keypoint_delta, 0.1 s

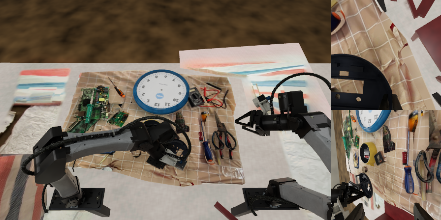R 303 658 381, -68 66 32, 69 72 -1, 59. L 17 767 262, 42 90 -13, -50 11 -86, 6. Camera 876, 0 83 56, 100 -1 0

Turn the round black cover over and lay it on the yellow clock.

R456539502482418501427437501 L477450525517497526507496516
